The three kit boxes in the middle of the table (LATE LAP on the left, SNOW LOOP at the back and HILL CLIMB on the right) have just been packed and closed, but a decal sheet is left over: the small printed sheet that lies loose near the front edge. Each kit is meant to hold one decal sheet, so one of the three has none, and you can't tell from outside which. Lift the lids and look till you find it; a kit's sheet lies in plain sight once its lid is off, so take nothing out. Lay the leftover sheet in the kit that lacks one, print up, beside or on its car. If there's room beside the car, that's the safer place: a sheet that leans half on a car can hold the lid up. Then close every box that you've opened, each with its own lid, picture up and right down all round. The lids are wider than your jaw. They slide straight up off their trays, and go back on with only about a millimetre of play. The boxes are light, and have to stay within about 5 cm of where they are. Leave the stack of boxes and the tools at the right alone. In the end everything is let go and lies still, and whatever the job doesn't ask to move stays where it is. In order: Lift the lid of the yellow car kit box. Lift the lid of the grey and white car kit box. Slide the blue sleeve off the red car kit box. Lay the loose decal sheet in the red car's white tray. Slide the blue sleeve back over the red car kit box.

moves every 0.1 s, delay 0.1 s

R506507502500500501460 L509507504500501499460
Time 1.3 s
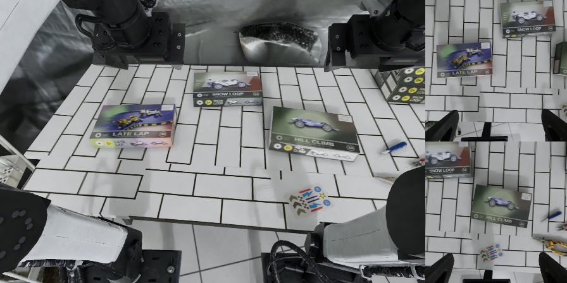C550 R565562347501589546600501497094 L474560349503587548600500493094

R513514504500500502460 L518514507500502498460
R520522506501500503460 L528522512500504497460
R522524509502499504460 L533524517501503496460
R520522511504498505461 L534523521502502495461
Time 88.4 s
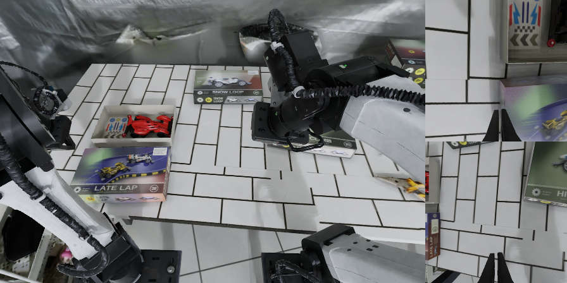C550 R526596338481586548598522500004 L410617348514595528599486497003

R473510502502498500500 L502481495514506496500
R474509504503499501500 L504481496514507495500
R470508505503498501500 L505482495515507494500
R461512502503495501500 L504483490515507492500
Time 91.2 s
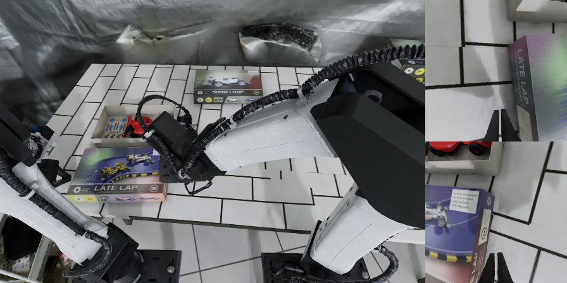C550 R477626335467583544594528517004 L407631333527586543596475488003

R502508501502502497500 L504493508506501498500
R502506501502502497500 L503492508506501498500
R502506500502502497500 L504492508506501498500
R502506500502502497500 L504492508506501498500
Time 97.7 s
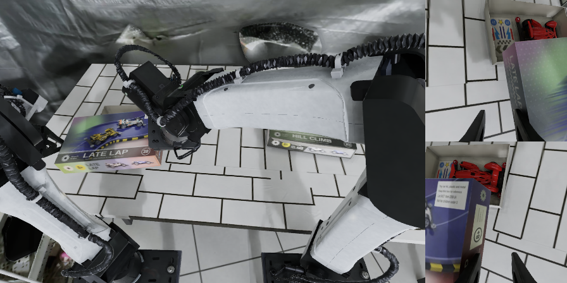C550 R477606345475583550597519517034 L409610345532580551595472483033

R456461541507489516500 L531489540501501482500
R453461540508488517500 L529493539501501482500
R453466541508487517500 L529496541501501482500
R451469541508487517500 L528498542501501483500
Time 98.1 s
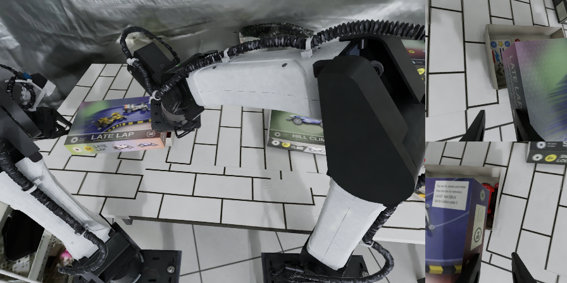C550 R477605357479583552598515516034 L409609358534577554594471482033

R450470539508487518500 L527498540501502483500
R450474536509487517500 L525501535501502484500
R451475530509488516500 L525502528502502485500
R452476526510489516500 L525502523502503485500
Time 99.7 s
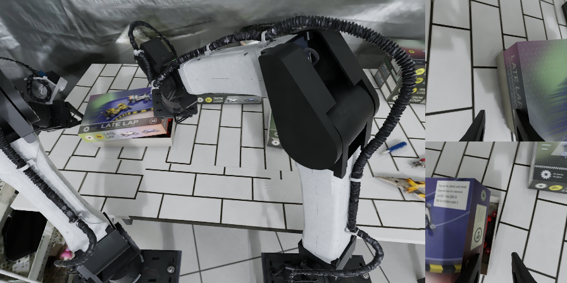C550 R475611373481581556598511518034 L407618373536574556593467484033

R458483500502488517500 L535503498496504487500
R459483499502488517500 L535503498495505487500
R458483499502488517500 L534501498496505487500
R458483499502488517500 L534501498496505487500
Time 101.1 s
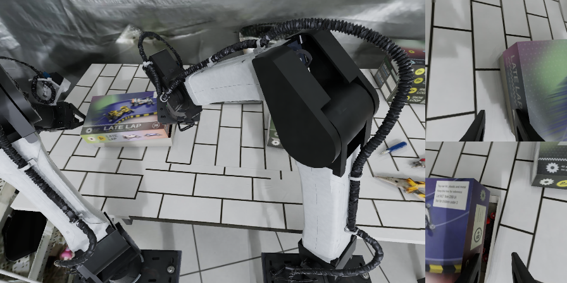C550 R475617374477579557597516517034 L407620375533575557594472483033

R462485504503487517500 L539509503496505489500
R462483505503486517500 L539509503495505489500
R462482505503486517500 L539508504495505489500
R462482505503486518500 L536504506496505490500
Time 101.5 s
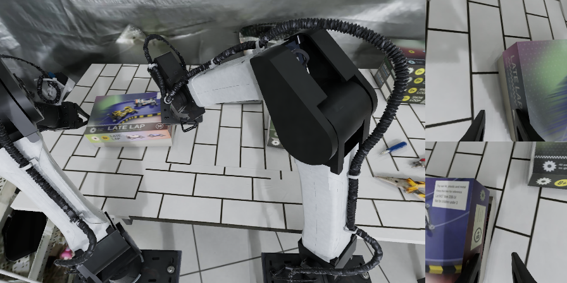C550 R477619376477579557597516517034 L409621376533575558595472482033

R461483504502486518500 L534502508496505491500
R461483504499487519500 L536504503492505490500
R460482504497488520500 L539506499488505490500
R460483504496488521500 L538506499487505491500
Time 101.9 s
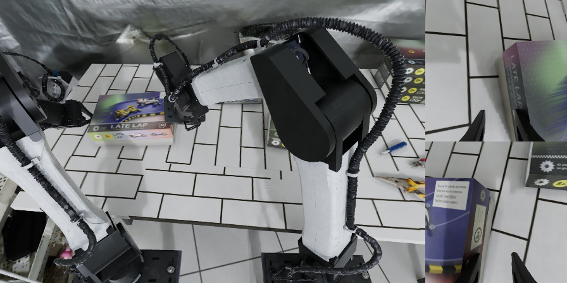C550 R478620377476580556597518516034 L410622378532576556595474483033

R458482504496488522500 L537505498486505491500
R457481504496487522500 L536506496485505491500
R456480504496487522500 L535506495485505491500
R455483503498488522500 L535512494487504491500
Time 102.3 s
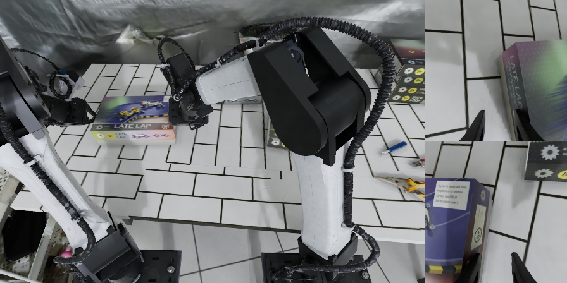C550 R480624378473582550596523514034 L411623379529581551596476483033

R455485502500488522500 L534516493489504491500
R455482501502488521500 L534515492490504490500
R454482502503488521500 L534517493492504489500
R455482502504488520500 L535518493493504489500
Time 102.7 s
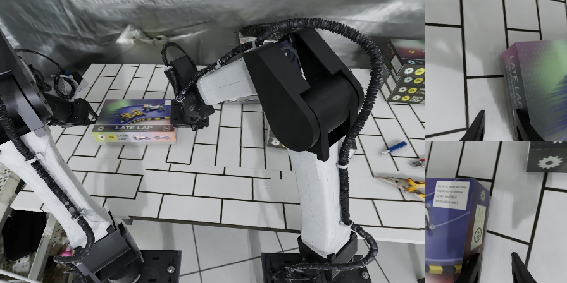C550 R479628378471584547596526513034 L411625379527584547596477485033

R456481502504488520500 L535516493493504489500
R456481502504488520500 L536517493493505489500
R456480503504489520500 L536516494493505488500
R456481503504489519500 L536517494493505488500
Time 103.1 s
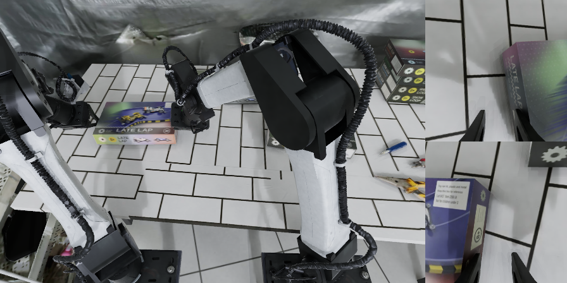C550 R479630378471584546596526513034 L411628379527584547596478485033

R456481503504489519500 L536518493493505488500
R456482503504489519500 L537517493493505488500
R457481502504489519500 L537515492493505488500
R457481502504489519500 L537514492493505488500
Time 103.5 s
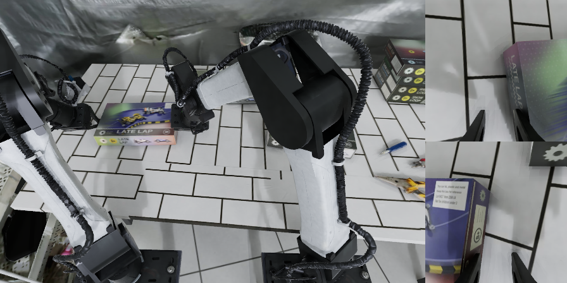C550 R479631378470583547595526513034 L411630380526584547596478485033

R457481501504489519500 L538513491493505488500
R457481501504489519500 L538513491492505488500
R457480501503489518500 L538513491492505487500
R457480501503489518500 L538512491492505487500
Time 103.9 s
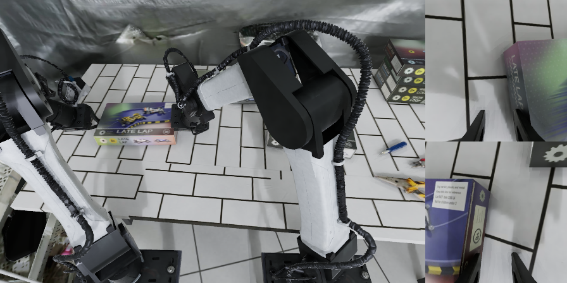C550 R479631379470583547595527514034 L411630380526584548596479485033

R457480500503488518500 L538512491492505487500
R457480500503488518500 L538512491492505487500
R470480500502491514473 L527512493494504490473
R482480500502494509473 L516512496496502493473
R500482500501498502486 L500511499499500498487
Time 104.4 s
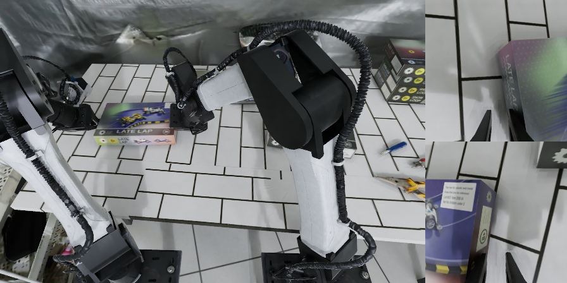C550 R477631378466581547594530516013 L414631380529584546596476483011

R518485500499503495500 L480507502502497504500
R519479499499503496500 L481499502502498504500
R517472500500502497500 L481492502502498503500
R511458502 L486481503502499503500
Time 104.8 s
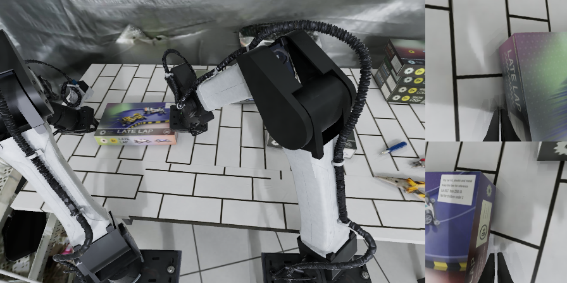C550 R478631377469583545595528515004 L413632379530584546595474485003

R508450504 L489470505501500503500
R510437505 L493451505502500504500
R512426505503501501500 L496436503502500504500
R522423500502502499540 L505426497502499505540
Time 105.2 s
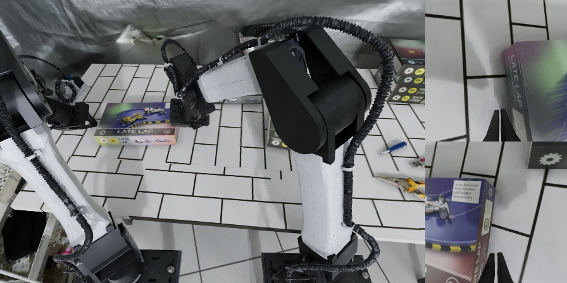C550 R480623376470584545595527514004 L411628379530584546595474485003

R531425495502502497540 L513420493502499507540
R542435488500503495540 L524425486501498508540
R550444484499503493540 L533433483500497508540
R550452483499502493540 L536447481498496507540
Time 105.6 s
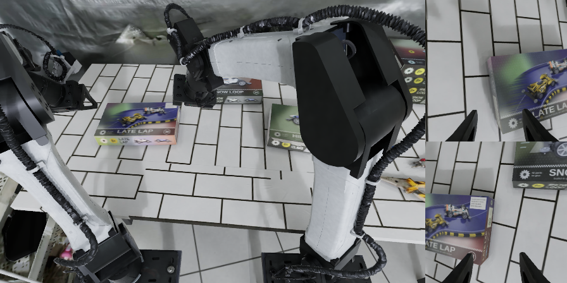C550 R486605376473584548596525511061 L415607378527583549596479483061

R547457483499502493524 L534460478497494506523
R540461485500501494509 L529473477496494505508
R539462485500500495500 L527478477496493505500
R538462486501500495500 L525476479497493505500
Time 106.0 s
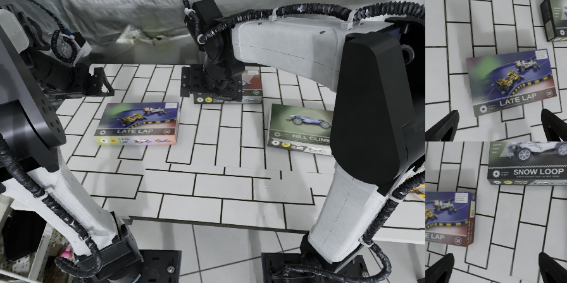C550 R498597371480586546598519507093 L428595373524584549597482483093

R536462487501500496500 L522475481498493506500
R528465489502500497500 L515479485499494506500
R523468490 L510483486499494505500
R521471491502500498500 L508487487498494505500
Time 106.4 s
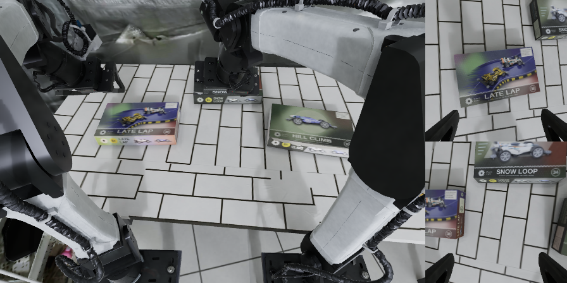C550 R507592369485588546599515505093 L436589369521585548598485484093

R520472492 L507487489499494505500
R518471493 L507486490500495505500
R517472494 L504487491500495505500
R514473495503499500500 L501488492500495504500
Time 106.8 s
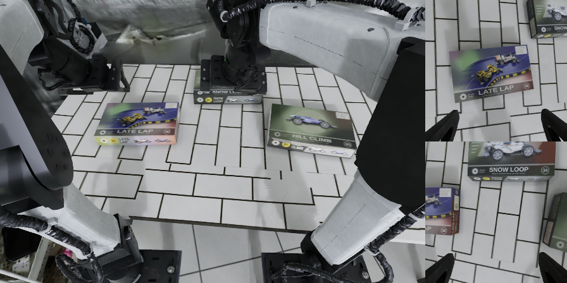C550 R511590367487588545599513504093 L440587367519586547598486486093

R513474495503499500500 L500489492500495504500
R512474494503499500500 L501488493501495505500
R514474494503499500500 L502486493501496505500
R513474495503500500500 L502486493502496505500
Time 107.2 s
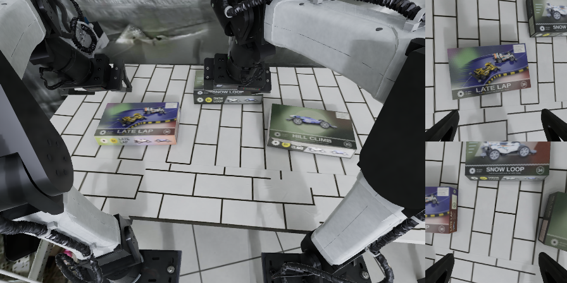C550 R512589366488589545599512504093 L442586366519587546598486487093

R511474496504499501500 L499489494501496505500
R509476496504499501500 L496490496502496505500
R508477496503499501500 L495491496501496504500
R508479496503499501500 L495491496502496504500
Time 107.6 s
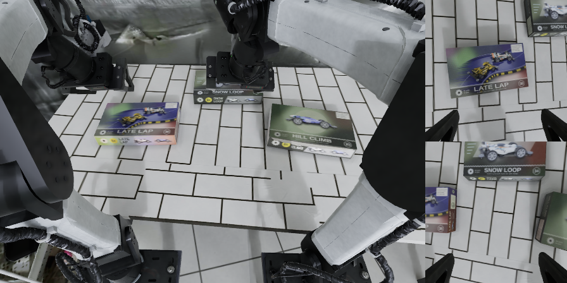C550 R514588366488589545599511503093 L443586365518587546598486487093

R507479497503499501500 L495491497502496504500
R507479497503499501500 L495491497502497504500
R507479497503499501500 L495491497502497505500
R507479497503499501500 L495491497502497505500
R507479497503499501500 L495491497502497505500
R507479498503499501500 L495491497502497504500
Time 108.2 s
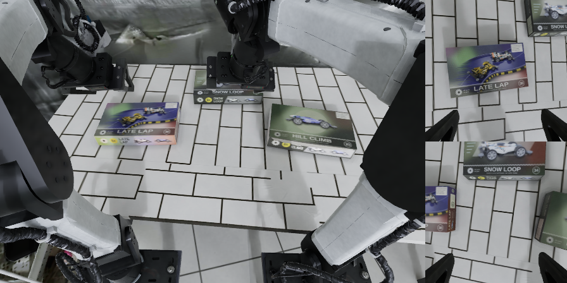C550 R514587366489589545599511504093 L443586365518587546598486488093

R505481498503500501500 L495491497502497504500
R504485497 L496492498502497504500
R504487497 L497493498501497503500
R504487497 L497493498501497503500
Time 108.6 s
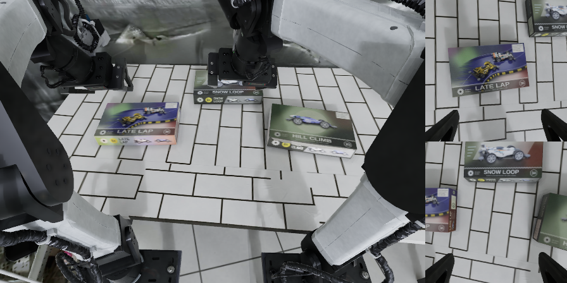C550 R515586366489588545599511504093 L443585365517587547598487488093

R504487497 L497493498501498503500
R503488498 L497493499502498503500
R503491498 L497493499502498503500
R503492499 L497493499502498503500
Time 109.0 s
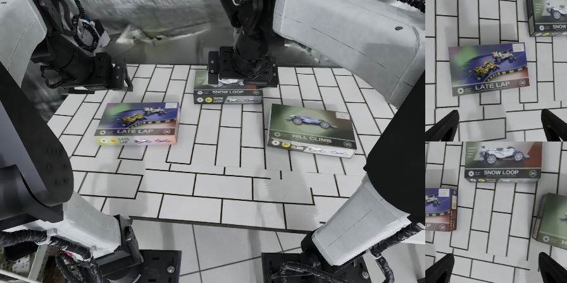C550 R515584366488588546599511504093 L443585365516587546599487489093

R503492499 L497493499502498503500
R503492499 L497493499502498503500
R503492499 L498494499502498502500
R503492499 L499496500
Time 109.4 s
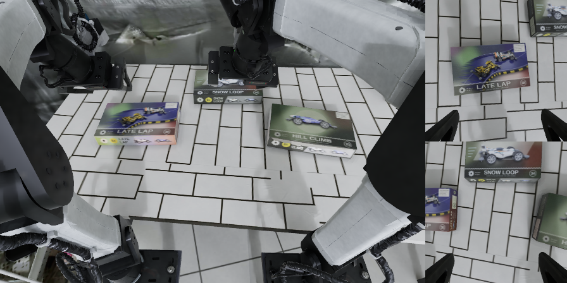C550 R515584366489588546599511504093 L442584364515587547599489489093

R502492499 L499498501
R501494499
R500498499
hold
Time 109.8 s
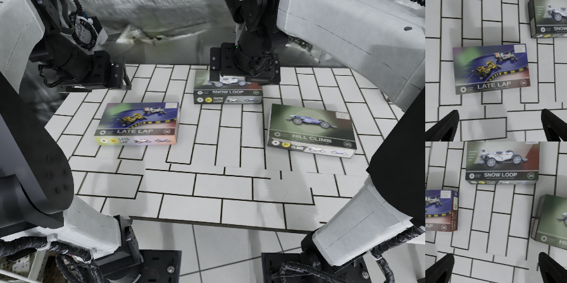C550 R515582365488587547599511504093 L442583364514587548599490490093

hold
hold
hold
hold
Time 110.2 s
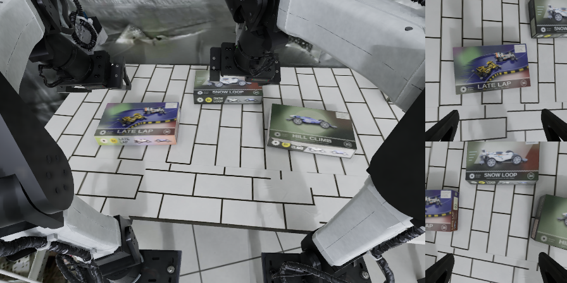C550 R515582365488587547599511504093 L442583364514587548599490490093

hold
hold
hold
hold
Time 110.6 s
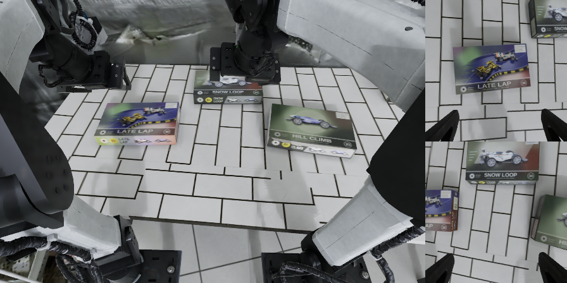C550 R515582365488587547599511504093 L442583364514587548599490490093

hold
hold
hold
hold
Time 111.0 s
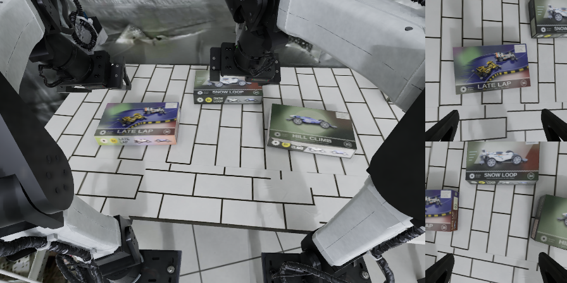C550 R515582365488587547599511504093 L442583364514587548599490490093

done
